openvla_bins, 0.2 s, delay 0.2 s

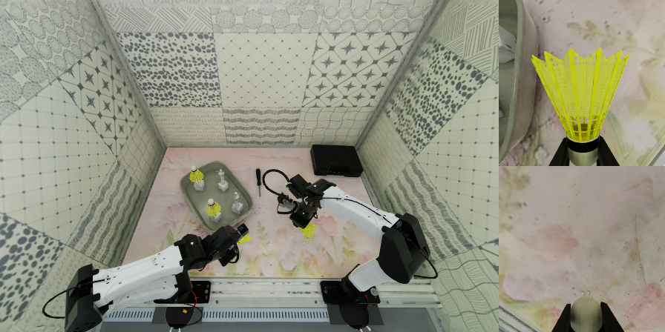R 197 230 804, -9 63 77, 65 -55 52, 24. L -67 302 758, 34 22 91, 62 68 -39, 23. Camera 863, -1 -64 -77

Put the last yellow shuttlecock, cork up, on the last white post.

106 100 119 139 93 141 0 128 113 123 132 114 165 0
